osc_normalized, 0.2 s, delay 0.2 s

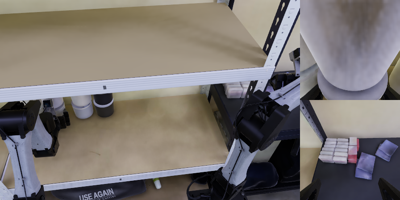R 276 -592 298, 84 0 -54, 0 -100 -1, 95. L 463 313 49, 97 9 -21, 9 -100 -4, 87. Camera -346 -19 880, 71 -9 -70, -13 -99 0

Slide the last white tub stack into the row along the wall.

[0.000, 0.000, 0.000, 0.000, 0.000, 0.000, -1.00, -0.004, 0.003, 0.001, 0.003, 0.001, 0.004, -0.60]
